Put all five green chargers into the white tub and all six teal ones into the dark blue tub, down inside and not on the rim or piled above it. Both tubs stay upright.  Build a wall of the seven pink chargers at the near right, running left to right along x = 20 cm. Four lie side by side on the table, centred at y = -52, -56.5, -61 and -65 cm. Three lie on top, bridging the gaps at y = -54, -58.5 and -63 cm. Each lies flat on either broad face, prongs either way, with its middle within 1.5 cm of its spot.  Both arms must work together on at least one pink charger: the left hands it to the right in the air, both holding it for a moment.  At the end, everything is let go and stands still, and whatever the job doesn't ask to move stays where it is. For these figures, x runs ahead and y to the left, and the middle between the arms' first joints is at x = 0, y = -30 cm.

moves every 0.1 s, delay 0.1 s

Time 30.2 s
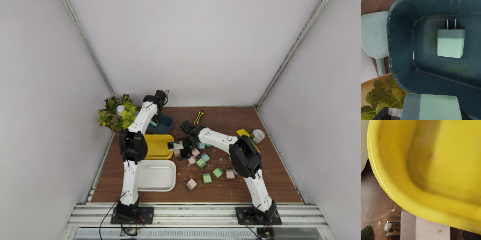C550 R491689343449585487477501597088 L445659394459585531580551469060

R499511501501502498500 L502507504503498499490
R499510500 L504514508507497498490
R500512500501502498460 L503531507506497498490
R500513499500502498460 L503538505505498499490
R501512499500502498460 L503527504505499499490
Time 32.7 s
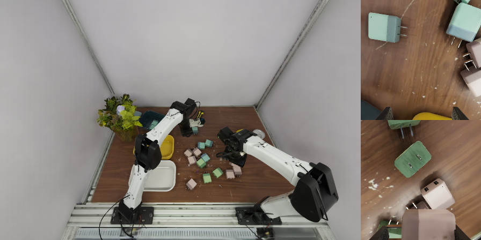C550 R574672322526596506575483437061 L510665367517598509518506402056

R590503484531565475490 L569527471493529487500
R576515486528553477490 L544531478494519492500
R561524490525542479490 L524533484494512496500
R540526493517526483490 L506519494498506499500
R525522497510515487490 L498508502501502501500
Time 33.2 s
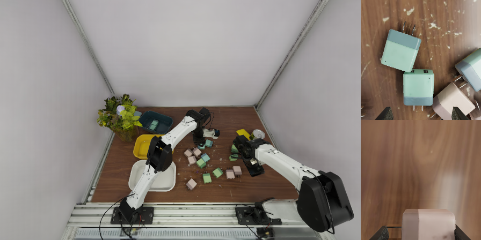C550 R601679313550587499511492401061 L530676357527596496490499400056

R509514504508508494490 L497503504
R499508507507505500490 L496502502
R500502505506503501490 L496502501
R501500500504502500490 L496502500
R504499498503502498490 L496502499
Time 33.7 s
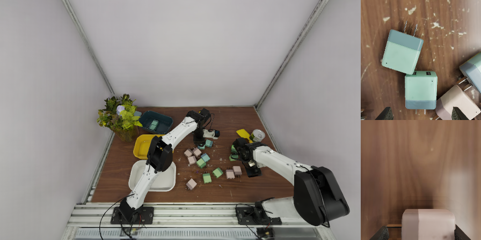C550 R601685314550587500502499400061 L531677358527596498490500400056

R506498497502502497490 L497502499
R506497497502501496490 L496502499
R507497496502501496490 L496502499
R507497496502501496490 L496502499
R507497496501501496490 L496502499
R507497495501501496490 L496502499
R507497495501501496490 L496502498
R507497495501501496490 L496502499
R507497495501501496490 L496502499
R507497495501501496490 L496502499
R507497495501501496490 L503515500500502500500
R507497496501501496490 L510529501500503499500
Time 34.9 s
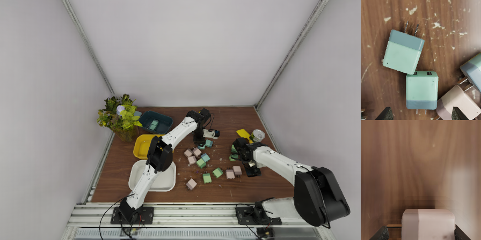C550 R601685315549587501501501400061 L531677358527596498490501400056

R508505498501500495490 L512535500
R508513499500499495490 L512535499
R506515500500499497490 L509529496498502501500
R504513503 L507523494498502501500
R502510504 L504518494
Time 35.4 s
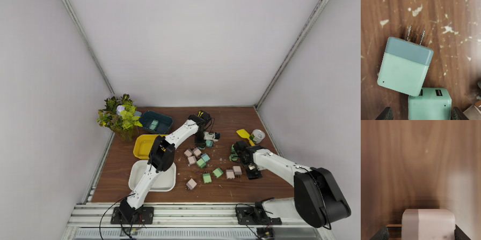C550 R603688312552585501500501400061 L534686360528596499489502401056

R501509503499499499490 L501515494498501501500
R501507502499499499527 L499515494497501502500
R501505502499499499527 L499513494497501502500
R501503502499499499523 L500512495497501502463
R501503502 L500514495497501502463
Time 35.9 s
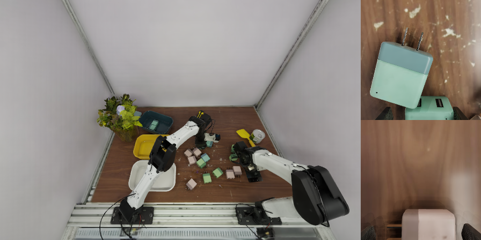C550 R603690313553585502500502400086 L534688359528596499489502401048

R501489498497499499500 L500513495498501501479
R502476495496499499500 L500513495497501501479
R496459496496499500478 L496501491496501503479
R489447498498499501478 L492489487494501505490
R467451505496495503488 L478464498499503504490
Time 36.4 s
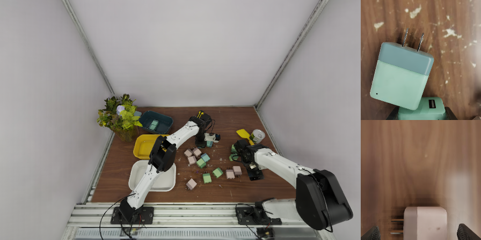C550 R603683313553585501500502400071 L534688359527596499489502401040

R448461509494491505500 L466443511504506502490
R431477514492488507500 L447445524509508502490
R425489516492487509500 L433445537514510501490
R422498516492485510500 L424449544518511502490
R421501518492483510500 L425457544519513503490
